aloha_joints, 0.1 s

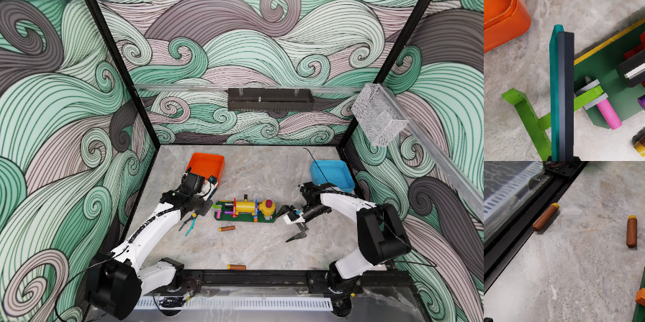R joints 16 92 51 -65 -61 -112, 165 -105 123, -35 81 -47, 90 43 8, 94. L joints -19 67 49 -43 0 15, 270 207 137, 47 -17 -87, -53 -84 -12, 12. Camera -135 54 887, 65 0 -76, 1 -100 1
[-0.330, 1.175, 0.861, -0.748, 0.007, 0.253, 0.12, 0.277, 1.603, 0.898, -1.133, -1.070, -1.951, 0.99]

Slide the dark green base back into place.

[-0.330, 1.175, 0.861, -0.748, 0.007, 0.253, 0.00, 0.141, 1.672, 0.915, -1.259, -0.982, -2.042, 1.00]
